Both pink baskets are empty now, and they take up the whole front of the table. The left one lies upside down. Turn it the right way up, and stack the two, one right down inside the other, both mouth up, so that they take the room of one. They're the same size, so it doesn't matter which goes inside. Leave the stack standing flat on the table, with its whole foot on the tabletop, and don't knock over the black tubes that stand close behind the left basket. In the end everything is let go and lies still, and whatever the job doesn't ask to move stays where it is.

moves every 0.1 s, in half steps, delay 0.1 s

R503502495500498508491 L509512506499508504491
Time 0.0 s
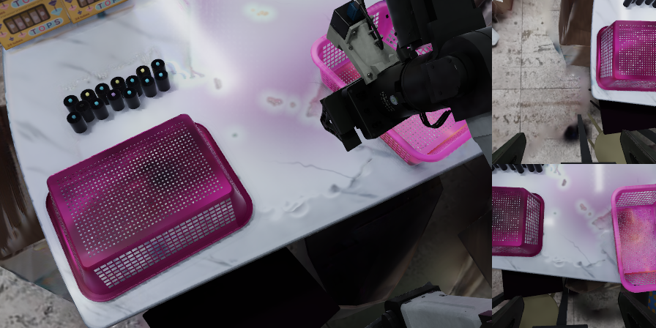C563 R535625335474588541583498555092 L418626261474588539584501554092

R507502489499498518491 L518524511495516509491
R509500482499494533486 L534540522493528517487
R509490473503492544490 L543546526491536525491
R503486468504488553485 L549550526491540527487
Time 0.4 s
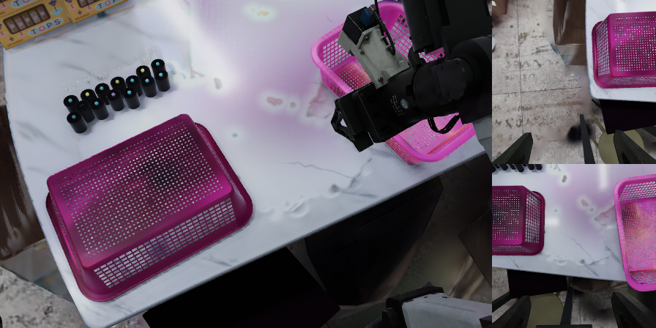C563 R539628334469587538585507553077 L422632265475588540589504546078

R495484465506484555490 L548552523488540528491
R487482472507482552486 L548554523488540528487
R484480475508482546490 L547556525488540530491
R480480480510484534495 L529536514492526523495
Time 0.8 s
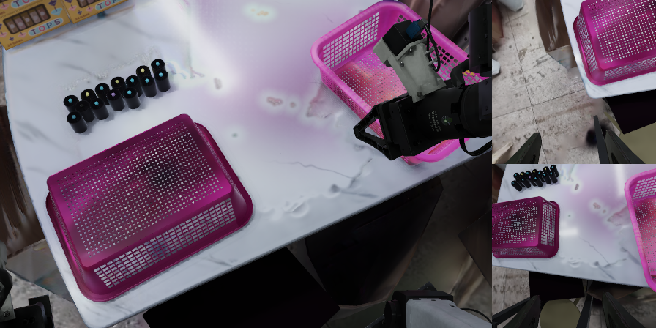C563 R543630330450578537581527552058 L431642270474587542595517524061

R479478486508486523500 L529534514492526523491
R480478488508488515500 L534536522493528525491
R486480492508492510500 L531530517494524521495
R491482494506496508500 L531536517492526521491
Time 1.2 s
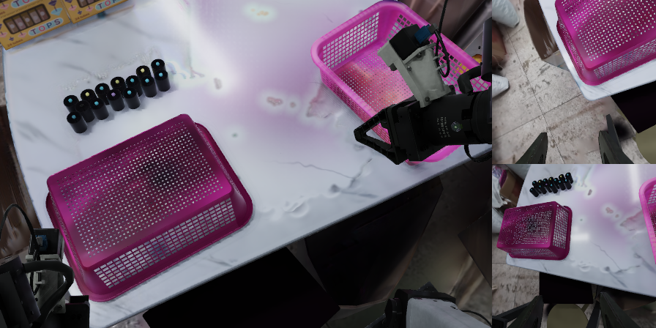C563 R541629329441573536576533556056 L438650273472586542596527507050

R493484496507496506500 L535540522493530525491
R495486497505498505500 L531532517494526521495
R497490497 L531536517492526521491
R499494498 L535538524494528523491
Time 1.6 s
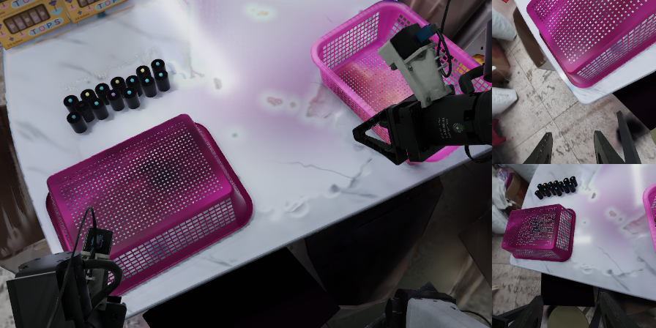C563 R540628328439570536574535558056 L444657277471585544593536492039

R500496500 L530534519495524519495
L530542519490526522491
L534548526491530525491
L528540520492526521495
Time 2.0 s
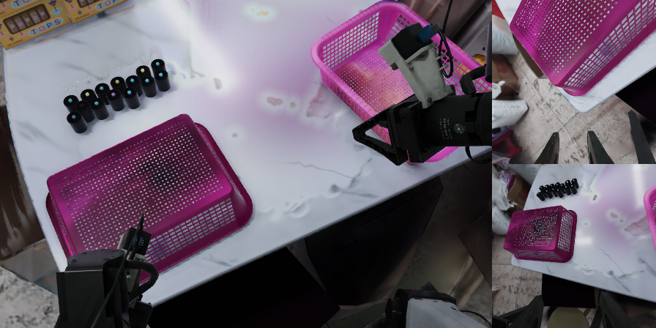C563 R540627328438570536573535558056 L451663281470583547587544478027

L527546516490526522491
L533546523491532525491
L542558528488538528492
L543564526486540529500
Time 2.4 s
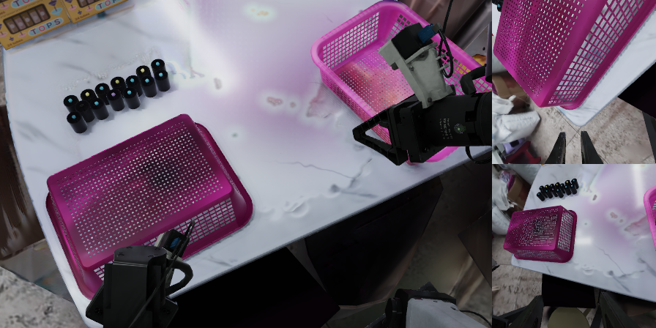C563 R540627328438570536573535558056 L457671285470582549578551463015

L539562525485542531500
L537560524485542531500
L533560523485542531500
L531558523487544532500
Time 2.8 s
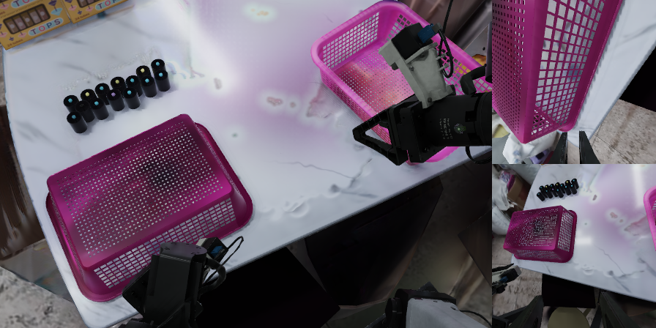C563 R540627328438570536573535558056 L465681290470581550561557444013

L525560521489534526500
L522560518490524520500
L517554515492516514500
L514544510495510511500
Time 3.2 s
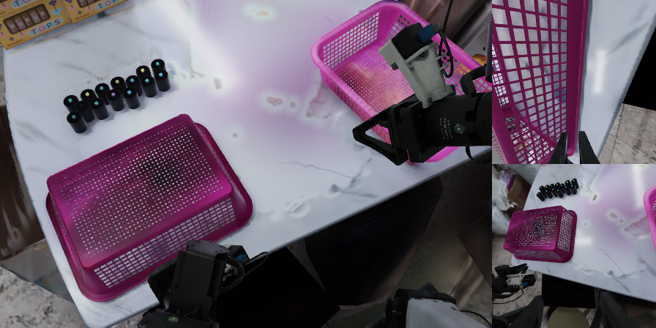C563 R540627328438570536573535558056 L469691294470580552544560433013

L508536508498506508500
L506532508498504506500
L503528505
L501526504
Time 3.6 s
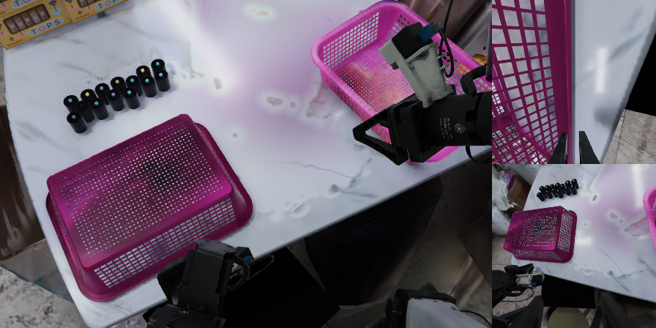C563 R540627328438570537573535558056 L471697296470580552541560431013

L501522504
L501522502
L501522502
L501520502
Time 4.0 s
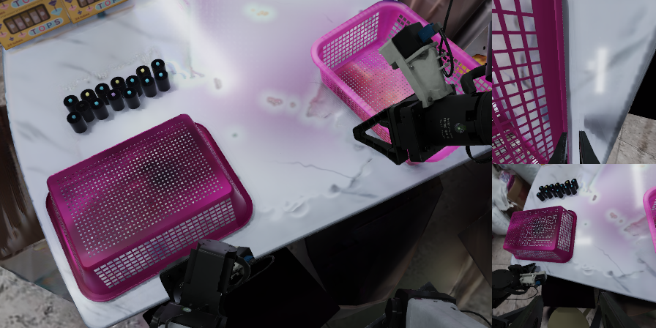C563 R540627328438570536573535558056 L471700297470580552541560431013

L500514500
L500508500
L500504500
L500504500
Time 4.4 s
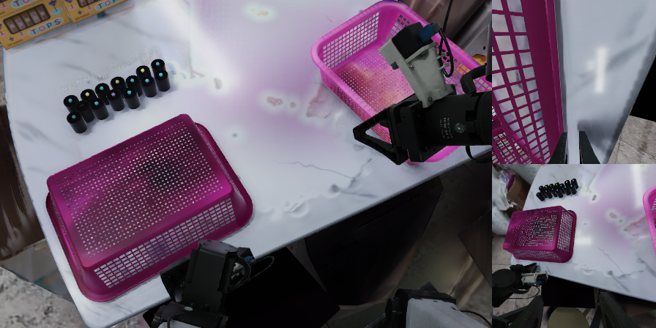C563 R540627328438570536574535558056 L471701297470580552541560431013

L500504500
L501504498
L501504498
hold
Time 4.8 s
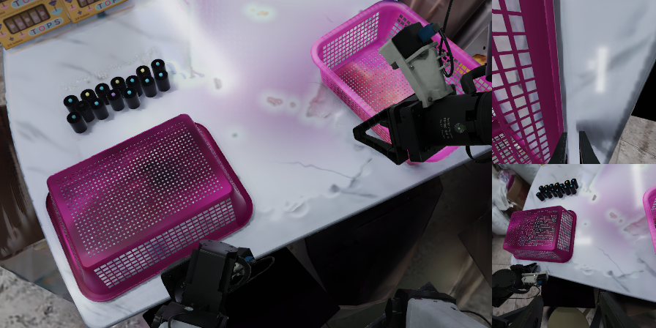C563 R540627328438570536574535558056 L471701298469580552540560431013

hold
hold
L501510498
L501516498
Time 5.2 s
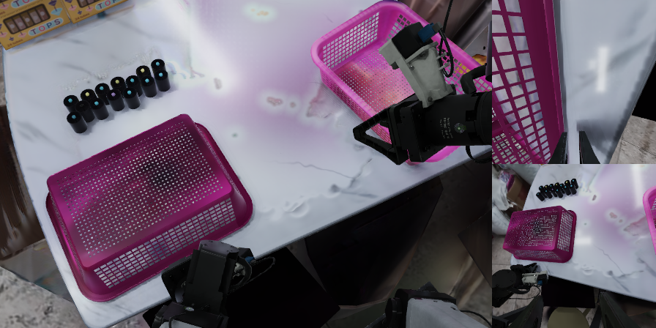C563 R540627328438570536574535558056 L471701298469579552539561431013

L501516496
L500516492
L497514497494502498500
L493514504494502498500
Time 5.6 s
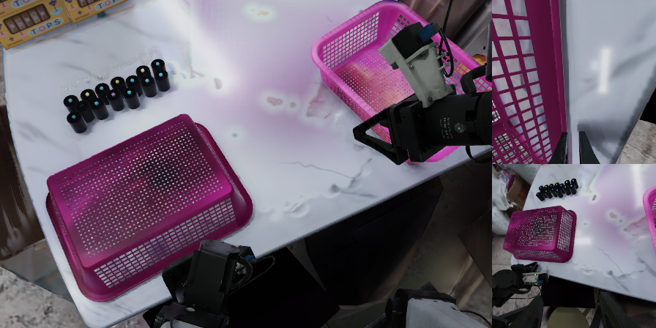C563 R540627328438570536574535558056 L471701299468578554539563433012

L493512504494500498500
L492512508494500498500
L491512512495500497500
L489512511495500497500
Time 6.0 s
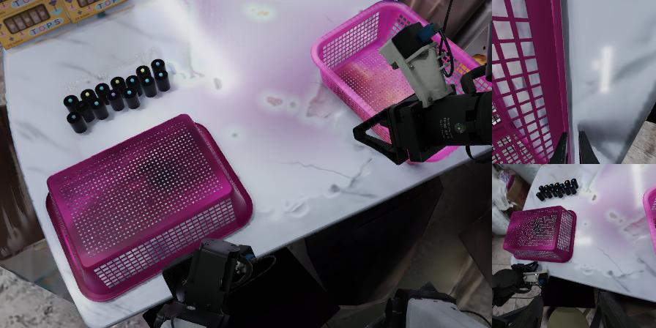C563 R540627328438570536574535558056 L470701300468577554538563432012

L488512513493500494500
L488512515493500494500
L488512515495500495500
L492512508495500495500
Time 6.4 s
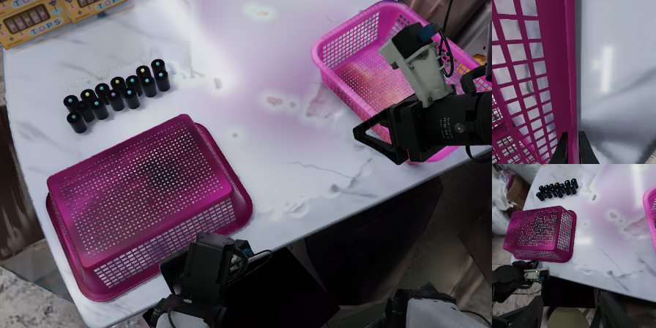C563 R540627328438570536574535558056 L469701302467577554538563432012

L495512503495500495500
L495512503493500494500
L495512503493500494500
L495512503495500495500
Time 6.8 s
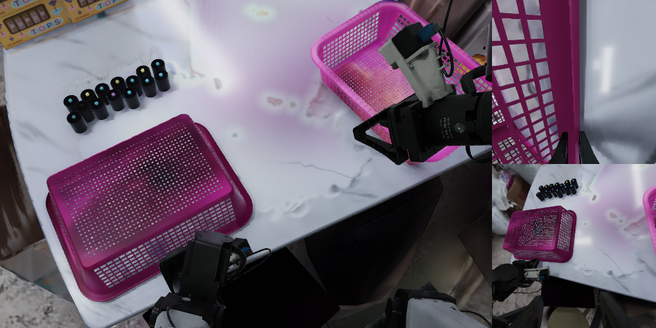C563 R540627328438570536574535558056 L469701303467577554538563432012

L496512501495500495500
L497512497495500497500
L499512496495500497500
L499512496494500498500
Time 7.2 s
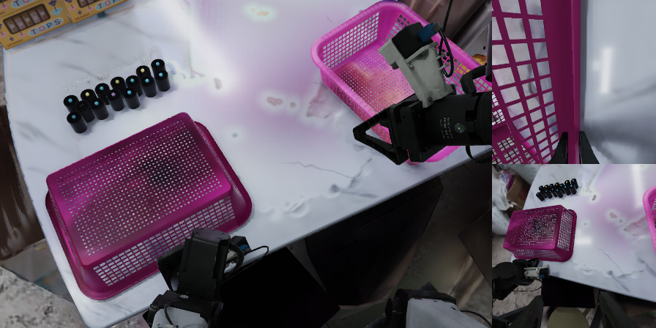C563 R540627328438570536574535558056 L468701304468578554538563432012

L499512496
L499512496
L499512496
L499512496
L500514494
L500516494
L500516494
L500518494
L498518493494500498495
L498518491494500498495
L498516491494500498492
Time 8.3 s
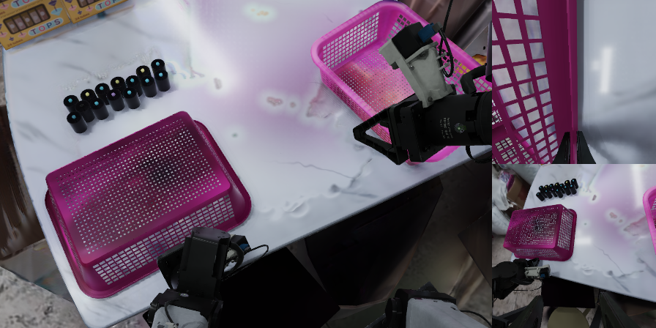C563 R540627328438570536574535558056 L468702304468578554538563432007

L498516491494500498494
L501500488494500498494
L502484484494500498494
L516476478498498499495
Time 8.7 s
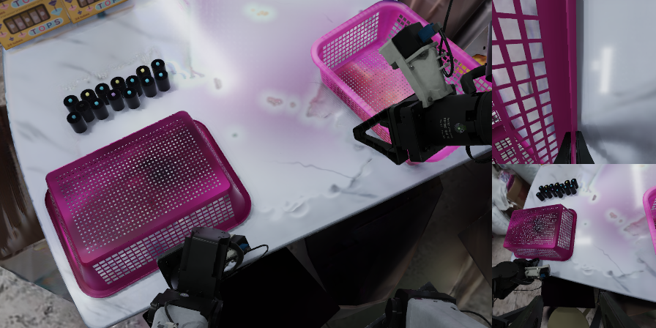C563 R540627328438570536574535558056 L468702304468578554539562432006

L529470470
L550470462508496502495
L564472453512494503495
L554474461514492504495
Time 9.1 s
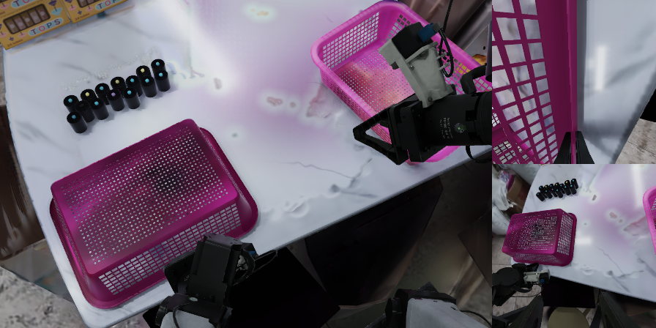C563 R540627328438570536574535558056 L473701298469581550540559430006

L542476468515490504495
L533478472515488506495
L533482470515488506494
L530484475515490506495
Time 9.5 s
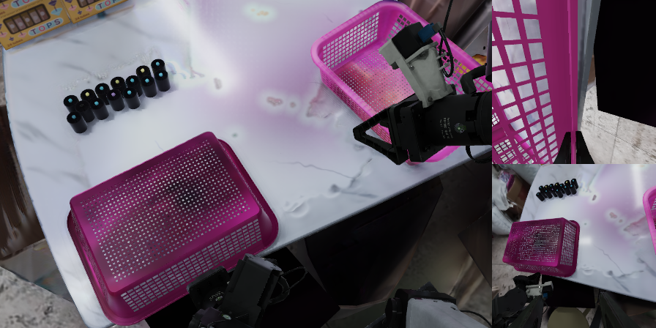C563 R540627328438570536574535558056 L482702292467579551540561432006

L514484485513490506495
L509488490513490506495
L506492491513490506495
L509494490513492506495
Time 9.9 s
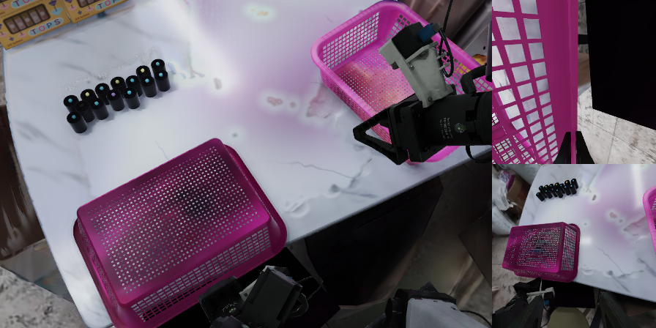C563 R540627328438570536574535558056 L486702289464578552541563434006

L509496488511494505495
L509498488509494505495
L507504489508496502495
L504508493
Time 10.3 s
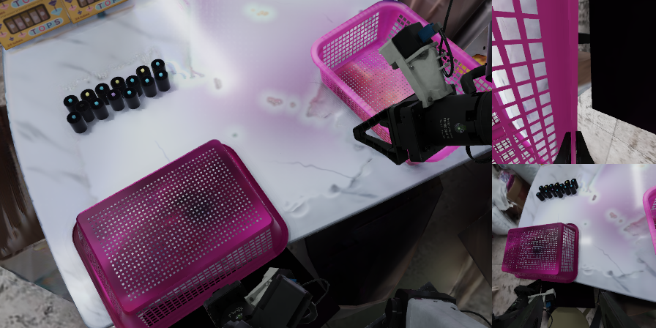C563 R540627328438570536574535558056 L487702288461575554542566438006

L502508492
L502506492
L502506492
L502506492
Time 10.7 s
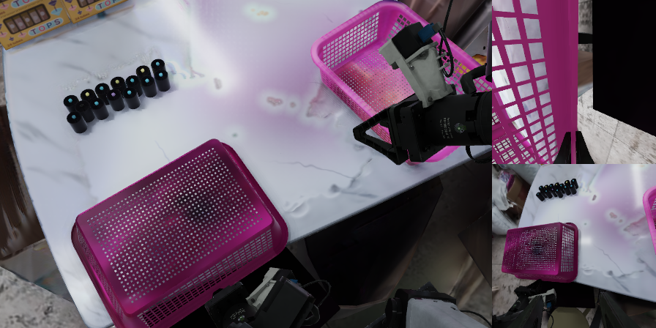C563 R540627328438570536574535558056 L487702288460573555542568440006

L502506492
L502506492
L502506492
L502506492
L499506496501500502514
L498508501505500505506
L495510505509500506500
L500500500500500500500
L500500500500500500500
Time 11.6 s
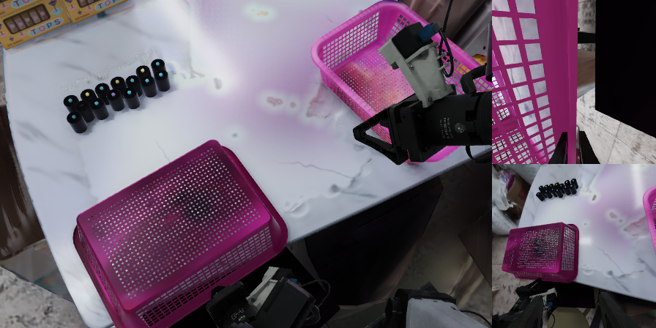C563 R540627328438570536574535558056 L487703289458571557541570442013

L504498499
L504500499
L503500497
L503500497
L503500497
L503500497
L503500497
L503500497
L502500501502502501500
L499498502505502503500
L499500502
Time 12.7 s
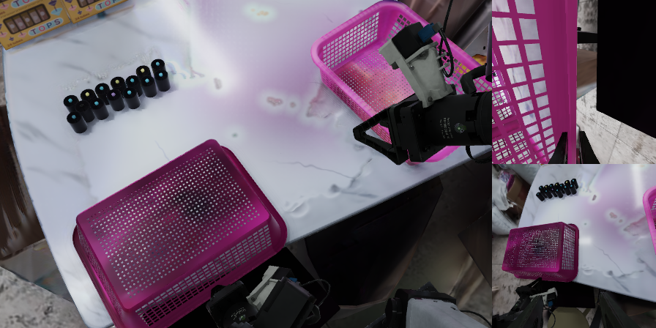C563 R540627328438570536574535558056 L487703289458571557540571442012

L498502501
hold
L499504498
L499504496
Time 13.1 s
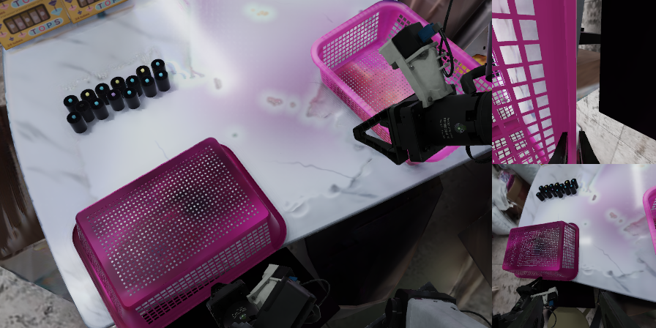C563 R540627328438570536574535558056 L487703290457569558539572443012

L499506496
L499506496499500498488
L499506496499500498488
L500508492497502497493
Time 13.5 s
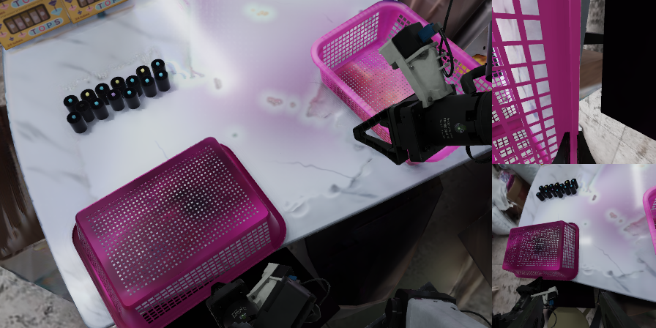C563 R540627328438570536574535558056 L486703291456568559539574444008

L500508492497502497493
L500508492497502497493
L500508492
L500508492
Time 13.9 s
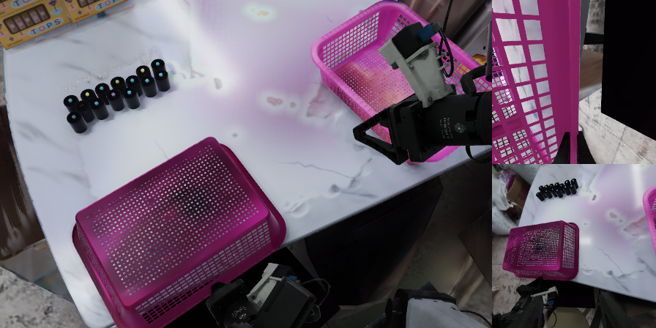C563 R540627328438570536574535558056 L486703291456568559539574445008

L500508492
L500508492
L500508492
L500490492
L500472492
L502446494
L504422501
L509402511504500493493
L513388520510500492493
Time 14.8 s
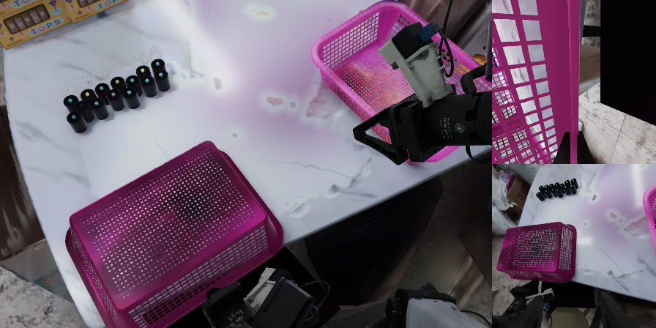C563 R540627328438570536574535558056 L485698287455571554538570439008

L515400527517500492493
L514390533521496485493
L510372534522492479493
L509380536526492480493
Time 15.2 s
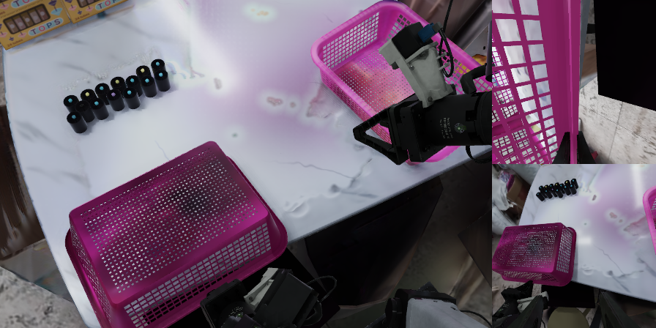C563 R540627328438570536574535558056 L485690285458576549538564434008

L510374540530490475493
L507372535524488473493
L505358536523484469494
L507376537528486472494
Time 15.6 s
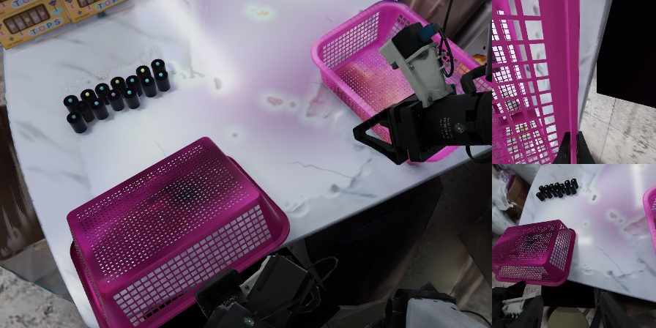C563 R540627328438570536574535558056 L486679286464581547546559434007

L508376538529486470494
L504374532523486469494
L503366536524484465494
L506358541527482460494
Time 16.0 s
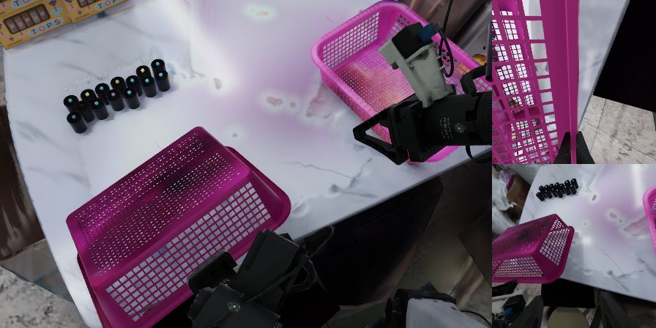C563 R540627328438570536574535558056 L487669289472585545557552437007

L507354541525482455494
L505374535524484463494
L508380539523484461494
L508388538517482459494
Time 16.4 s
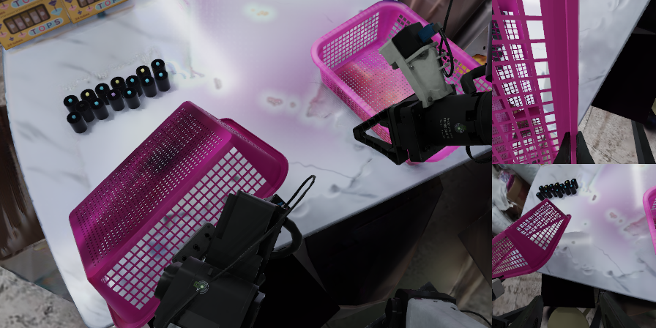C563 R540627328438570536574535558056 L488655293485588545571541443007

L508386548517480453494
L511388553518480449494
L511396551516482448494
L514402549514482448494
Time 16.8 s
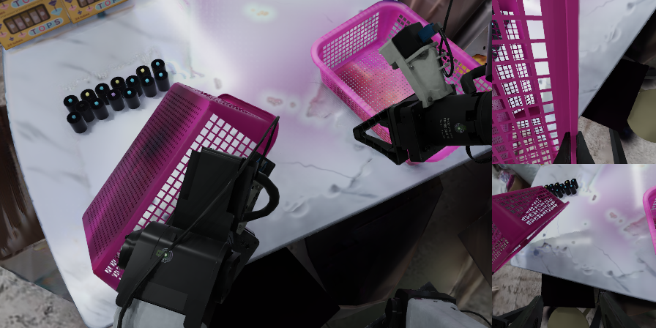C563 R540627328438570536574535558056 L489644300501590544584523451007

R484494491500500508500 L516406548514482448494
R465488482498498514500 L518408548514482448494
R444478468498498524500 L519410546514484448494
R428472452496496532500 L517412544514484450494
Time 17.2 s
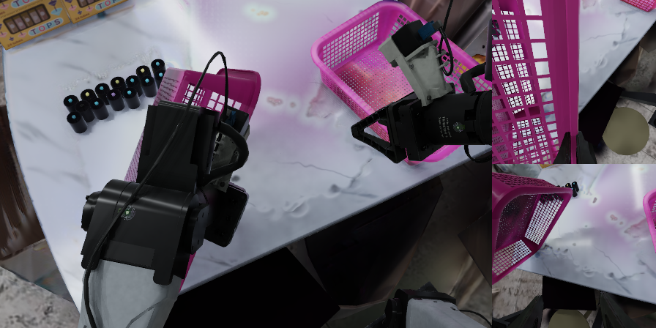C563 R538625328437568538573535559056 L490637308518587545592501460007

R442480455492498529500 L514422531512488462494
R442482453487498532500 L515424527510488461494
R436482452487498534500 L516422531511488459494
R444488456486498529500 L514426526512490464494
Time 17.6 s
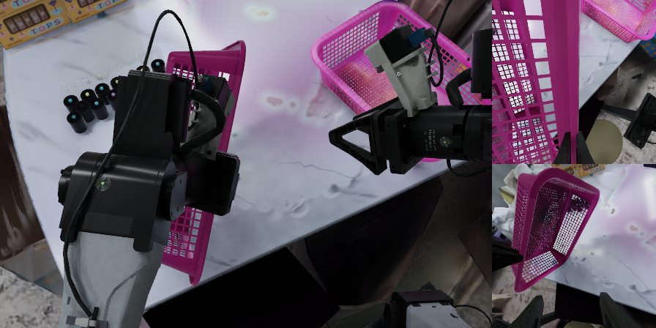C563 R529620323427557538566542562056 L492632315532583546593482467007

R442488453483498531500 L511420528512488462494
R437490458481498532500 L513412530513488460494
R447500465478500527500 L512414526515490467494
R453510475477504523500 L511414522515490469494
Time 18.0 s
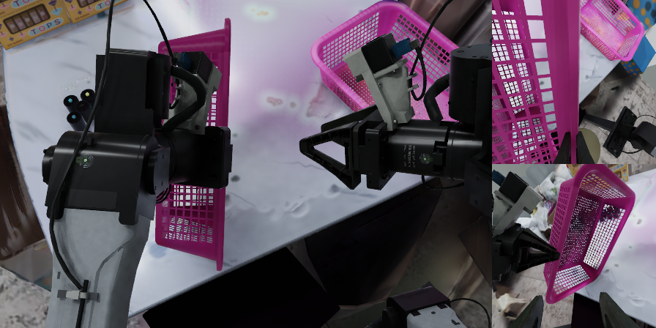C563 R518615316417544535555551566056 L493628320544576547590465474007

R456516488480506520500 L509412519514492471494
R458522493481506518500 L507410519516492471494
R468524497480506513500 L507418514515492475494
R481524501484508506500 L507428506515494481494
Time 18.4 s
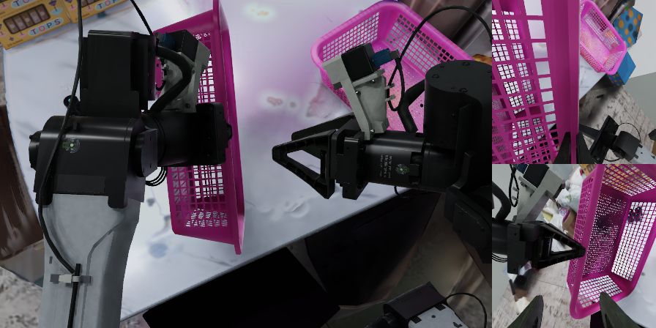C563 R510613313412534532547560565056 L494623324552570549585452479007

R485522502486506505500 L507428506517496484494
R484520504491506504500 L503428505516496486494
R482522505493504504500 L502426507516496488494
R484524506493504504500 L501426504518496488494
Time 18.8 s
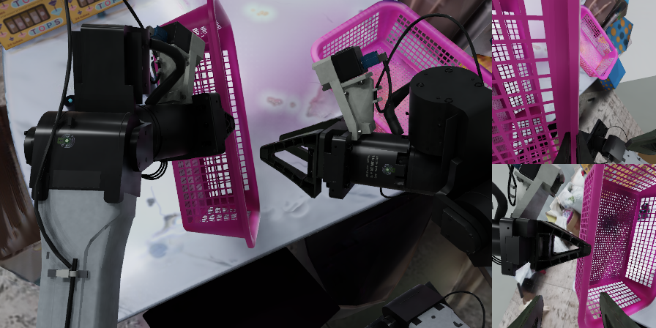C563 R507614314410532531544564562056 L495620326556566550582445482007

R484524506493504504500 L502430501516496488494
R484524504493504502500 L502430501516496488494
R487522503495504503500 L502430501517496490494
R493522504496504501500 L501434498518498495494
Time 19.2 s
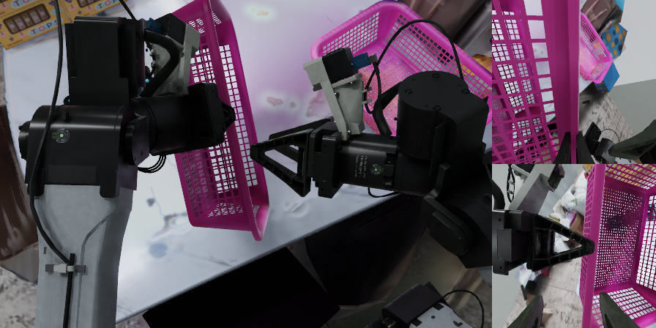C563 R504614314409529531542566562056 L495618327558564551579441484007

R497522503494504498500 L501440496518498496494
R499518502 L499442496518498496494
R499518502 L500444494517498498494
R500516500 L500444494517500498494
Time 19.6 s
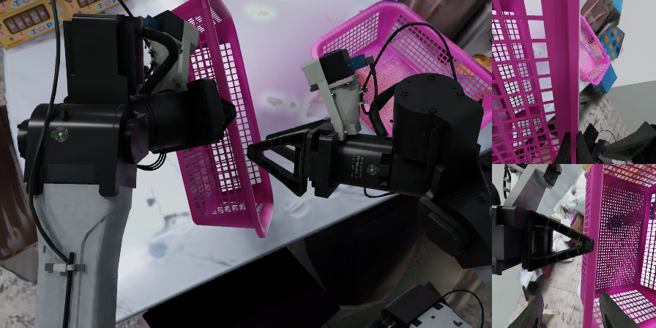C563 R503615314409528531542567561056 L495617328559563551578440484007

R499516502 L498448493517500498494
R500514500 L500460494515500500494
R500508500 L499474489508500500494
L499478487
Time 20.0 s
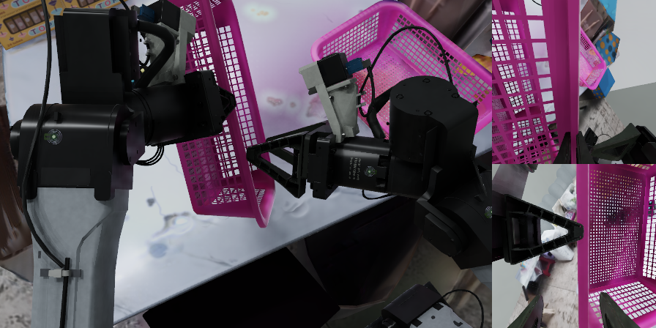C563 R503617314410530531543568559056 L495613329559559555578440481007

L499482487
L500490492
hold
L500506500
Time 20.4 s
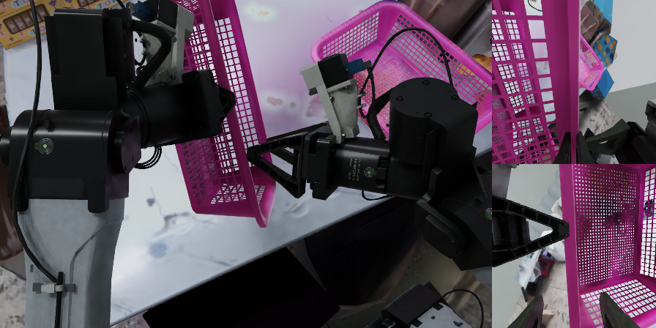C563 R503617315410530532543568559056 L495610327559558557578441479007

L499508502
L499508502
L499508502
L499508502
L499508502
L499508502
L499508502
L499506502
L499506502
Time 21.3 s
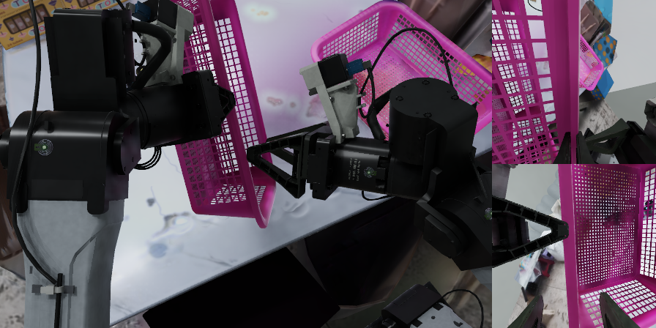C563 R503617315410530532543568559056 L495610327559558556578440480007

L499504502
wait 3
R484508506499496502500
R465514513501492504500
R454522517497490505500
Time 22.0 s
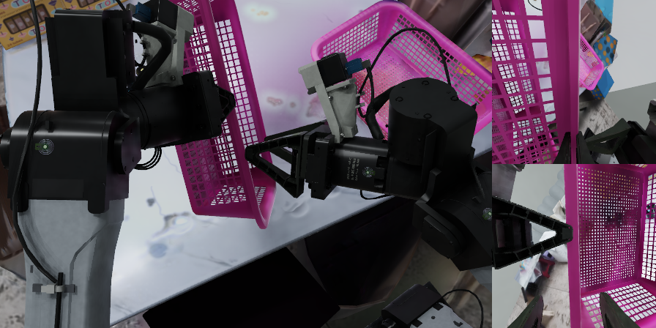C563 R502616315409527531541567562056 L495610327559558556578440480007

R451530520493490502500
R467528514490494499500
R484518504492496500500
R494508498496498501460
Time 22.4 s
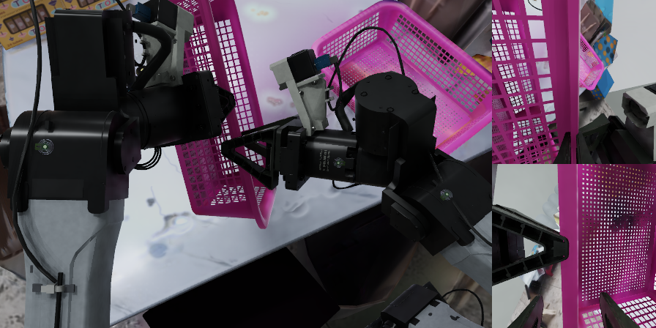C563 R495620318407526527538569562056 L495610327559558556578440480007

R497500497498498501460
R499502498498498499465
R500502500498500499484
R501504502499500498487
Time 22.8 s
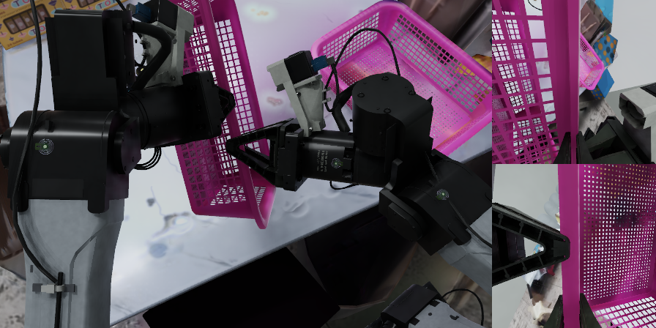C563 R495620318407525526536569562014 L495610327559558556578441480007

R501504502499500498487
R501504502499500498487
L498498499500500500514
L497494497500500500514
R509488506501500490490 L477478479502500501527
